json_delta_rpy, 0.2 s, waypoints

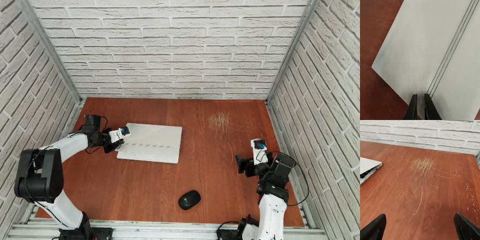R 286 -337 152, 87 24 -43, 26 -97 -1, 88. L 401 231 69, 45 -43 -78, -88 -37 -30, 10. Camera -133 -76 900, 63 2 -78, 2 -100 -2

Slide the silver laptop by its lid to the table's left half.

{"right": {"position": {"x": -0.1, "y": 0.0, "z": -0.3}, "rotation": {"roll": 0.0, "pitch": 0.1, "yaw": -0.1}}, "left": {"position": {"x": -21.3, "y": -12.0, "z": -28.5}, "rotation": {"roll": -3.7, "pitch": 11.6, "yaw": 4.0}, "grip": 0.10}}
